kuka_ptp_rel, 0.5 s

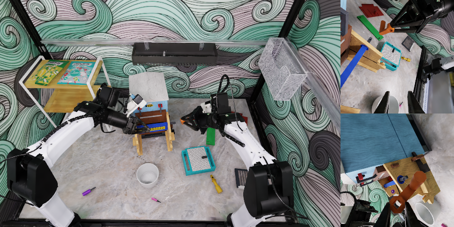R joints 11 92 74 -28 -41 59, 391 -122 233, 41 74 -54, -30 -45 -84, 20. L joints -20 98 88 -47 54 10, 326 34 261, 1 -87 -50, -74 -34 57, 26. Camera -124 -68 885, 65 1 -76, 1 -100 0

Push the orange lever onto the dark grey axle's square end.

R: PTP_REL {A1 0.39, A2 3.27, A3 -1.32, A4 3.00, A5 2.67, A6 16.91}
R: GRIP(0.0)
L: GRIP(26.2)
